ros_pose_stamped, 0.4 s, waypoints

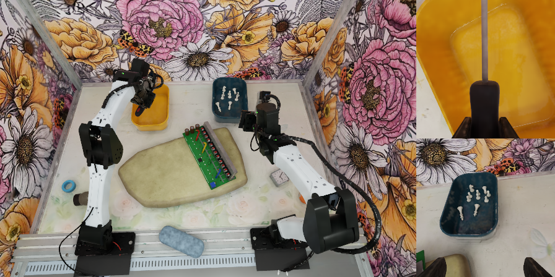R 409 -232 201, 86 5 -50, -2 -99 -13, 76. L 553 205 102, 37 6 -93, -37 -91 -20, 26. Camera -113 -39 919, 50 -3 -86, -3 -100 1
right_pose: {position: {x: 0.4089, y: -0.2324, z: 0.2007}, orientation: {x: -0.866, y: 0.041, z: -0.496, w: 0.053}}
right_gripper: {position: 0.0758}
left_pose: {position: {x: 0.5531, y: 0.2050, z: 0.1025}, orientation: {x: -0.961, y: 0.204, z: -0.176, w: 0.068}}
left_gripper: {position: 0.0257}

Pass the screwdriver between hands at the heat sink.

right_pose: {position: {x: 0.4065, y: -0.1861, z: 0.2166}, orientation: {x: -0.903, y: 0.040, z: -0.411, w: 0.120}}
right_gripper: {position: 0.0705}
left_pose: {position: {x: 0.5368, y: 0.1738, z: 0.1547}, orientation: {x: -0.956, y: 0.212, z: -0.204, w: 0.015}}
left_gripper: {position: 0.0000}
